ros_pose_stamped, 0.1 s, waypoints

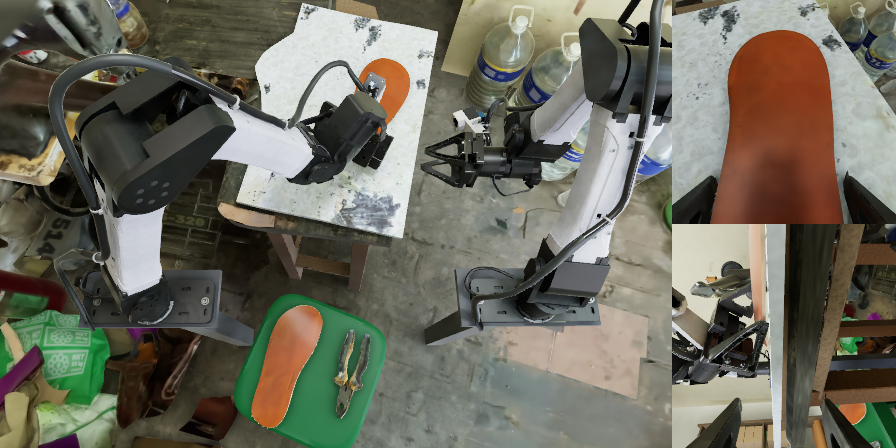R 272 -169 -9, 10 99 -8, -2 -8 -100, 56. L 328 -37 18, 70 -29 -65, -47 -87 -11, 91. Camera -117 2 716, 34 1 -94, 0 -100 -1
right_pose: {position: {x: 0.2721, y: -0.1691, z: -0.0094}, orientation: {x: -0.733, y: 0.041, z: -0.031, w: 0.679}}
right_gripper: {position: 0.0556}
left_pose: {position: {x: 0.3277, y: -0.0366, z: 0.0184}, orientation: {x: 0.875, y: -0.246, z: 0.415, w: 0.051}}
left_gripper: {position: 0.0912}

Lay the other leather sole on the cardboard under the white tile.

right_pose: {position: {x: 0.2714, y: -0.1682, z: -0.0090}, orientation: {x: -0.732, y: 0.040, z: -0.029, w: 0.680}}
right_gripper: {position: 0.0558}
left_pose: {position: {x: 0.3253, y: -0.0356, z: 0.0149}, orientation: {x: 0.876, y: -0.251, z: 0.410, w: 0.048}}
left_gripper: {position: 0.0500}
